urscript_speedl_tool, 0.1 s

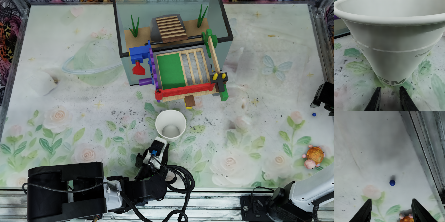R 475 783 292, 0 100 1, 86 1 -50, 57. L -26 823 184, 37 36 86, 91 2 -41, 28. Camera 844, -1 94 34, 100 2 0

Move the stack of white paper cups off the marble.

speedl(in_tool([0.000, 0.000, 0.000, 0.00, 0.00, 0.00]), a=5) # right
rq_move(103) # right
speedl(in_tool([0.001, 0.001, 0.016, 0.02, 0.01, 0.02]), a=5) # left
rq_move(180) # left
